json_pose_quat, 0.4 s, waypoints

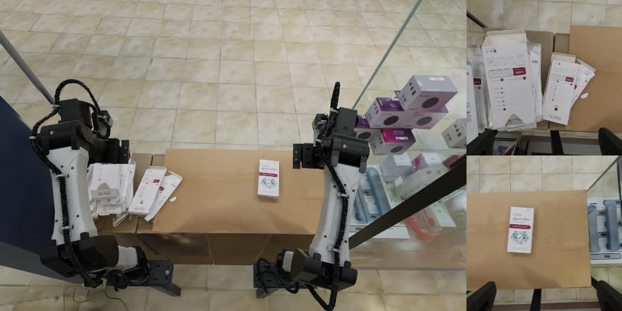R 272 -290 309, 48 -2 -88, -2 -100 1, 94. L 280 305 286, 39 3 -92, 6 -100 -1, 94. Camera -129 -47 943, 54 -1 -84, 1 -100 2
{"right": {"position": [0.272, -0.290, 0.309], "rotation": [0.009, 0.969, -0.010, 0.247], "gripper": 0.094}, "left": {"position": [0.280, 0.305, 0.286], "rotation": [0.009, -0.979, -0.030, -0.201], "gripper": 0.094}}

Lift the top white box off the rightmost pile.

{"left": {"position": [0.298, 0.371, 0.224], "rotation": [0.053, -0.991, -0.078, -0.100]}}
